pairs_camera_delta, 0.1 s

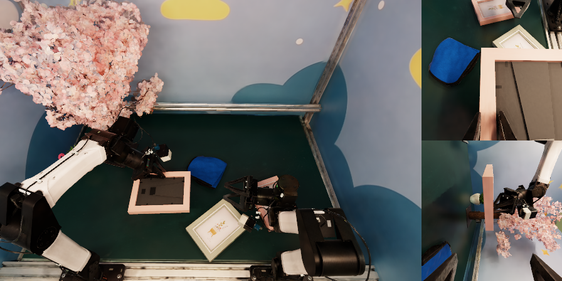R 58 170 757, -99 -11 8, 1 -64 -76, 84. L -170 112 790, 68 47 56, 3 75 -66, 21. Camera 868, 0 -64 -77

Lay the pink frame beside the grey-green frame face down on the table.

R: position x=+0 y=+1 z=-2 rotation rx=-0.1 ry=-0.2 rz=-0.3 grip=+1 | L: position x=-40 y=+29 z=-5 rotation rx=-0.5 ry=+2.0 rz=+1.6 grip=-21
